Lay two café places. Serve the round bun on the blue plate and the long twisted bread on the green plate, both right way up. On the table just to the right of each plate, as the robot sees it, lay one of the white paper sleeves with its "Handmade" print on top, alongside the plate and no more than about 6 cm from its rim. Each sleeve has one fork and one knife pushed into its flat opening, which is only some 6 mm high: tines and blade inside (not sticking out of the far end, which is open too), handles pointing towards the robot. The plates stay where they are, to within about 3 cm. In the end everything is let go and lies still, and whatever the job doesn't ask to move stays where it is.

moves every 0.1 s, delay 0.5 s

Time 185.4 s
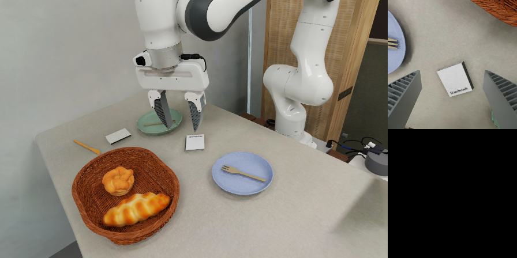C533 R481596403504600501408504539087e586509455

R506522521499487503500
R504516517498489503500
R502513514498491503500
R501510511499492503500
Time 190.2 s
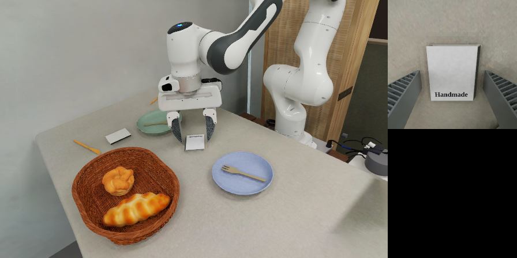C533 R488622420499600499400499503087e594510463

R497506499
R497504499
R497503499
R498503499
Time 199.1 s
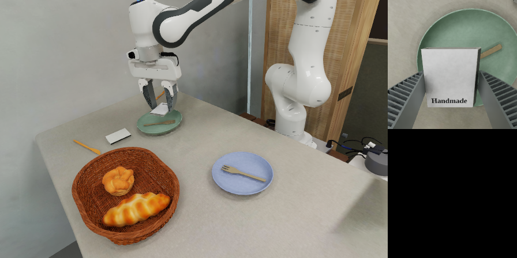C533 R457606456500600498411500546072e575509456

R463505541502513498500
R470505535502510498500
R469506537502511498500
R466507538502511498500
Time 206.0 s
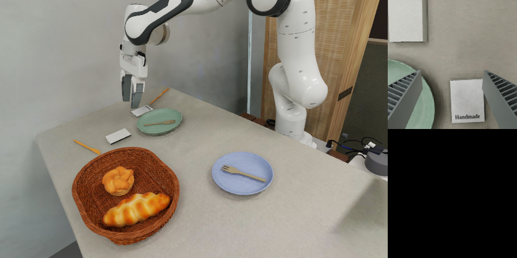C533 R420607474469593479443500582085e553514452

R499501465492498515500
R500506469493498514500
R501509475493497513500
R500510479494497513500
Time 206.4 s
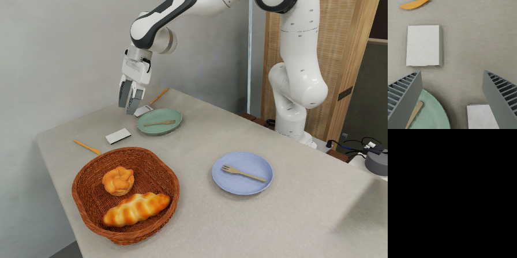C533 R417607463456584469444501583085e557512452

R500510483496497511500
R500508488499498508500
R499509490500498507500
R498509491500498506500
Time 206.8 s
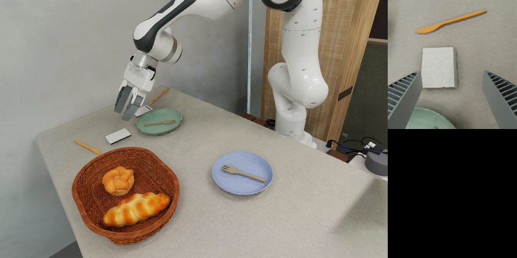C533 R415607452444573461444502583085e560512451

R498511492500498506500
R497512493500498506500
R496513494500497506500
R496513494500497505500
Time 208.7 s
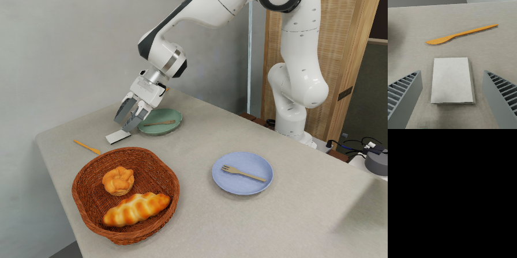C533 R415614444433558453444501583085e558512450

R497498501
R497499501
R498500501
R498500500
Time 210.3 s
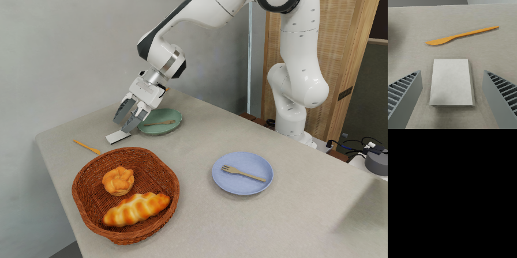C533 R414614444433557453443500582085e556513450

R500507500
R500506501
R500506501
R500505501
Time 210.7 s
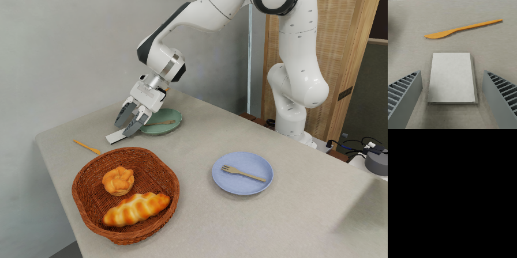C533 R414619444433558453442500582085e554513449

R500504501
R500502501
R500502501
R501502501
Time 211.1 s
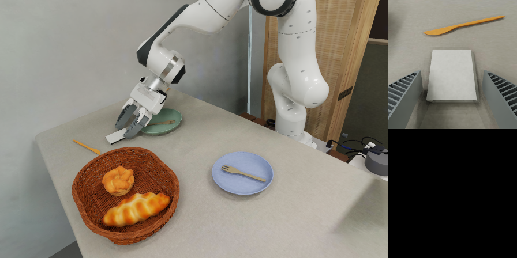C533 R414621444434558453442500582085e553514449

R501502501
R501502501
R501502501
R501502501
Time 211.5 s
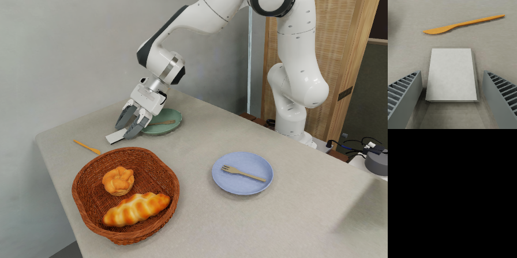C533 R414622444433558453442500582085e552514449

R501502501
R501502501
R501502501
R501502501
R501502501
R501502501
R501502501
R501502501
R501502501
R501502501
R501502501
R501502501
R501502501
R501502501
R501502500
R501503500
R501504500
R501504500
R501504500
R501504500
R501504500
R501504500
R501504500
R501504500
R501504500
R501504500
R501504500
R501502500
R501500501
R501500501500500500495
R501500501500500500495
R501500501500500500492
R501500500500500500492
R501500500500500500492
R501500500500500500492
R501500500500500500492
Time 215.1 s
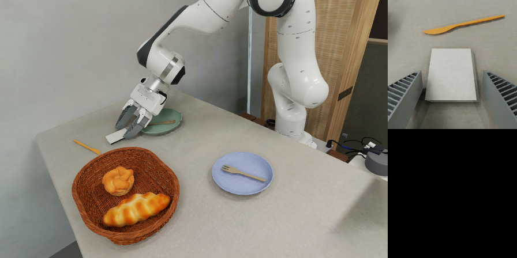C533 R414622444433557452442500581082e552514449

R501500500500500500492
R501500500500500500495
R501500500500500500495
R501489500500500500506
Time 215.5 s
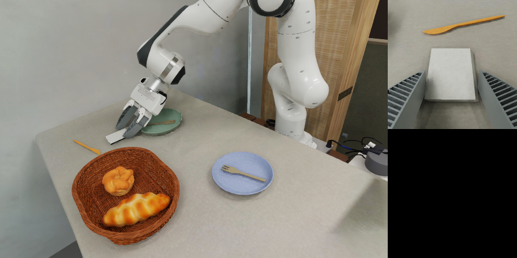C533 R414622444433557452442500581072e552514449

R501479500
R501471500
R501464499
R500466498
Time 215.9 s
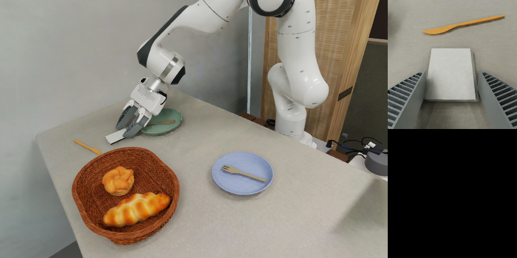C533 R414622444433557452442500581072e552514449

R500471498
R500479498499503499500
R501484498499503499500
R501486498499503498500
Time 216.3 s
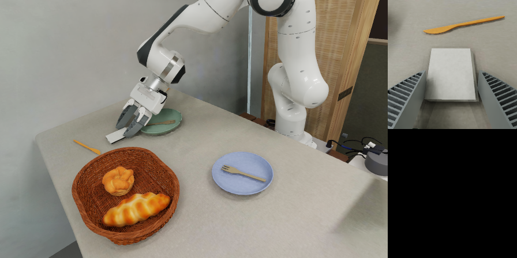C533 R414620445434558452441499580072e552514449

R501486497
R501486497
R501485497
R500485497
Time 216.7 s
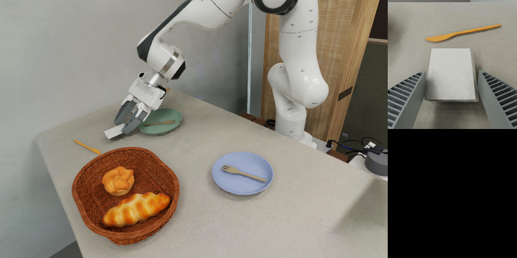C533 R414616445434557452440499580072e555513450

R500486496
R500488496
R501490497
R501491497
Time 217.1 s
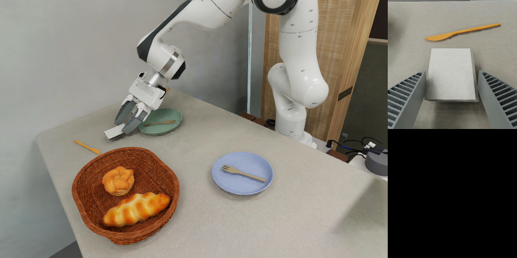C533 R414616445434558452441499580072e555513450

R501491497
R501491497
R501491497
R501491497
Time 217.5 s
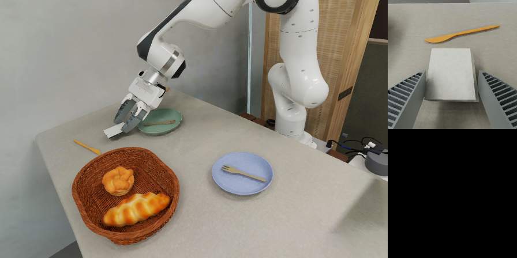C533 R414615445434558452441499581072e556513450

R501491496
R501493496
R501497497
R502500499
R502502500
R502502500
R502502499
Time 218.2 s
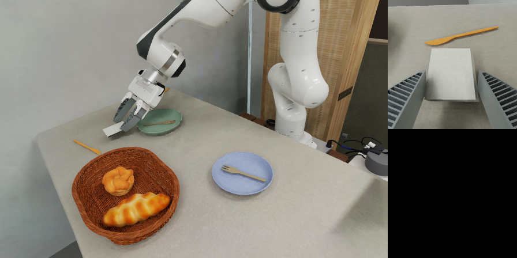C533 R414613444433558453442500582072e557512450

R502502499
R506496497503500496500
R511490495506500492500
R517480490510500487500
R522471486512500484500
R527470484514500482500
R531473484514501481500
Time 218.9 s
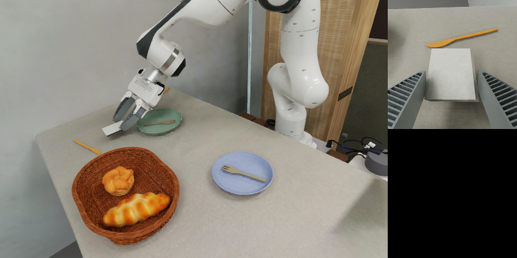C533 R414612444433558453442500582072e558512450

R535482484514502480500
R539492484513501478500
R542500485514501476500
R542504488515501476500
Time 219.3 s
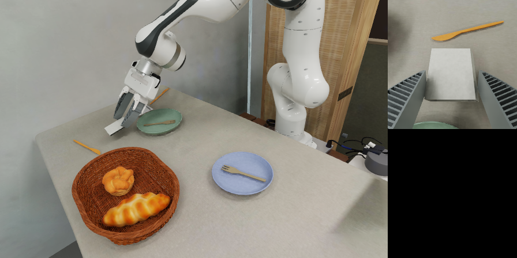C533 R417607442443572460441499581072e563511451

R541507489515502475500
R541508489515502475500
R541508489516502475500
R539508488517502475500
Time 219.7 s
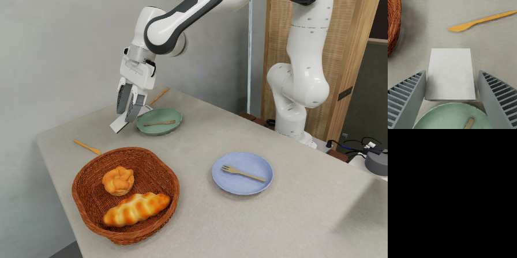C533 R426599435458587473441496581072e571509452

R537509487517501475500
R536509485517501474500
R535509484517501474500
R534508484517502474500
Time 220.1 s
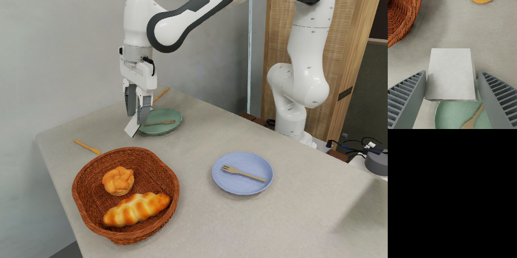C533 R439599429478597488440497580072e573509450

R534508484518502474500
R535507484518501474500
R535506483518501474500
R535505482518501474500
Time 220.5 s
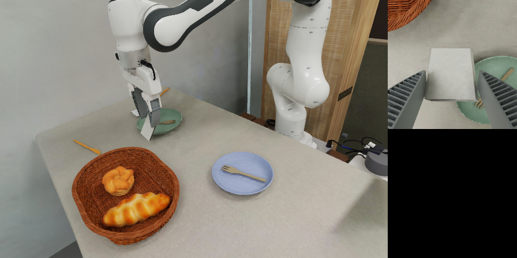C533 R452600424499600504440497580072e569510447

R535503482518501474500
R535503482518501474500
R535502481518501474500
R535501481518502474500
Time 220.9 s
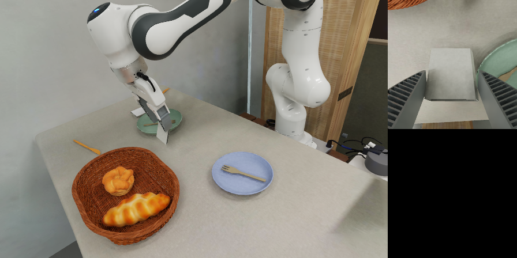C533 R464601419521596520439497579072e560512441

R535501480519502474500
R535500480519501474500
R535500479518501474500
R532500479516501475500
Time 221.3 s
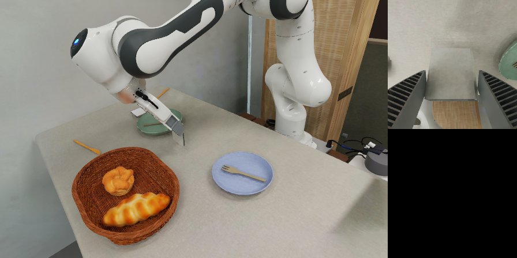C533 R475602413542584535439498579072e549517433

R524499483513502480500
R517505486509503485500
R512509489505503489500
R510510491503504491500
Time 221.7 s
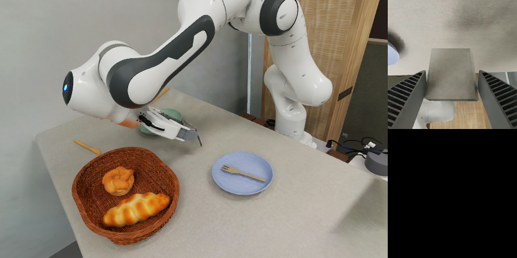C533 R487603408559565548438498579072e540525425

R510508492503504491500
R510505493502503492500
R509505493502503493500
R508505494501503494500
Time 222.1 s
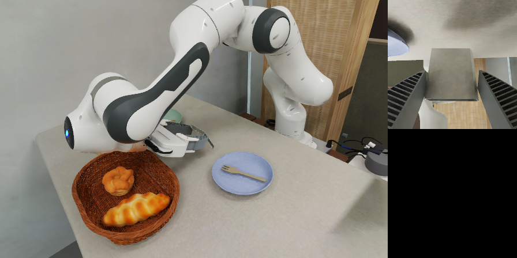C533 R493605404566549556437497577072e533532418

R508506494501503494500
R507507494501503494500
R507507494500503495500
R507505493500503495500
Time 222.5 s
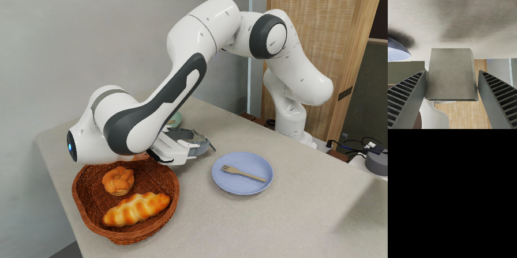C533 R494609403568546557437497578072e531535416

R506503493500503496500
R506502493500503496500
R506502493500503496500
R506502493500503496500
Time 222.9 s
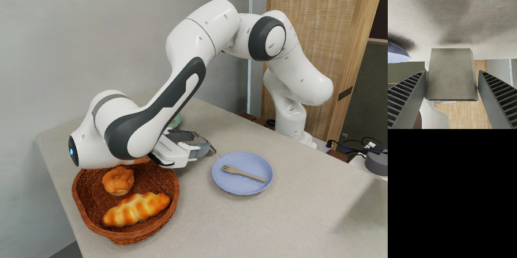C533 R494610403569545557437498578072e531536416

R506502493500503496500
R506502493499503496500
R506502493499503496500
R506502494499503496500
R506502494500503496500
R506502494500503496500
R506502494500503496500
R506502494499503496500
R506502494499503496500
R504502495500502496500
R503501497500502496500
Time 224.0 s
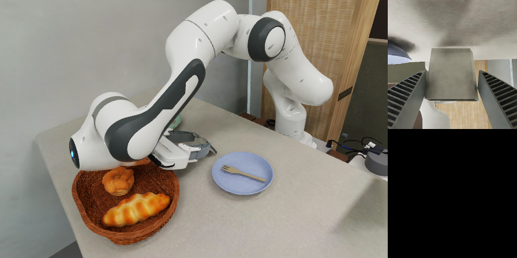C533 R494611403569544557437497578072e530536416

R503501497500502496500
R503500497500502497500
R503499497500502497500
R503499496500502497500
R503499497500502497500
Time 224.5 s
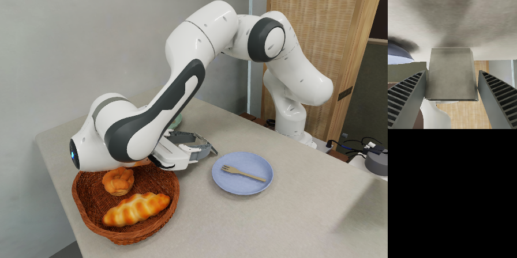C533 R495611402570544556438498578072e530536416

R503499497500502497500
R503499497500502497500
R503499497500502497500
R503499497500502497500
R503499497500502497500
R502498499501501497500
hold
R501498501
R501498501
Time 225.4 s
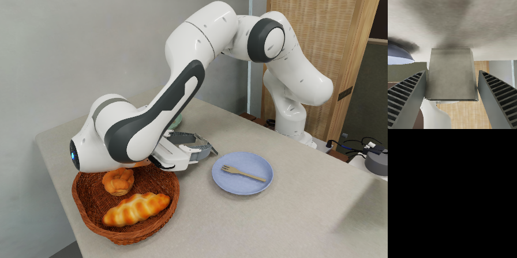C533 R495611402570544556438499578072e530537415

R501498501
R501498501
R501498501500501499514
R501498501500501499514
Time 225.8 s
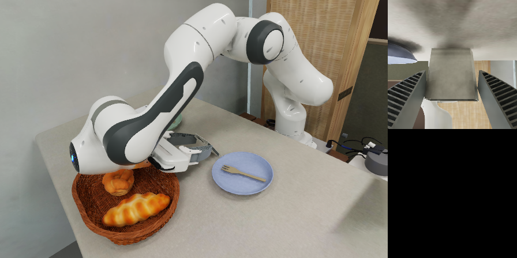C533 R496612401571543556439500579072e529538415

R500498500500501499509
hold
hold
hold
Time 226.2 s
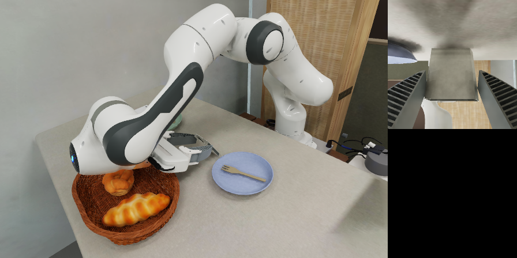C533 R496612401571542556439500579074e529538415

hold
hold
hold
R500486501
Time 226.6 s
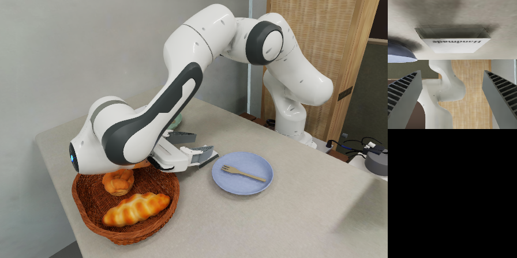C533 R496611402572542555439500579085e529538415

R500472500
R506468495500502507495
R511469491500505514495
R518478487500508519492
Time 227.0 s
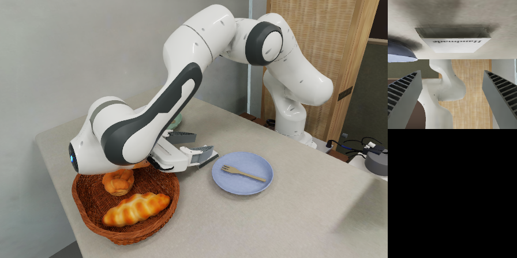C533 R496611401572542555439500580085e529538415

R524488485500509523492
R527500486500511525492
R530507487500512526492
R531510489500513525492
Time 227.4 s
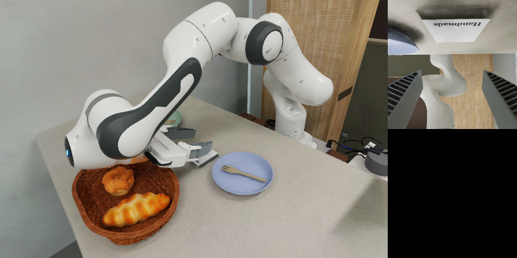C533 R496606401573542554441498581082e530537415

R532511490499514525492
R532511491498515524492
R532511491498516524492
R532511491497517523492
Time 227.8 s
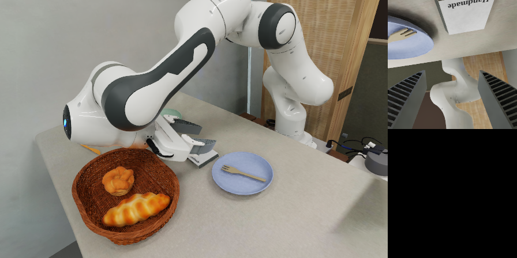C533 R500600394568556548451486586071e538528419

R532511491497517523492
R532512490496518523492
R532512490496518522492
R532512490495519522492
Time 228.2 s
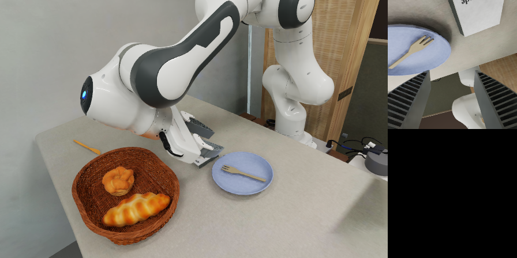C533 R506602388560570539468476592059e550519425

R531512489494519521492
R530514490493519521493
R529515491493520520500
R527518492493520519500
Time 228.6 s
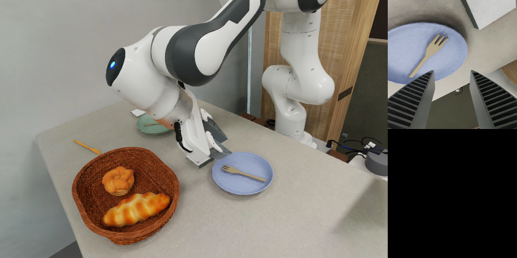C533 R513603382551581528490473596048e562512433

R524520494492520518500
R519518498494514514500
R515518501494512513500
R512518501494511511500
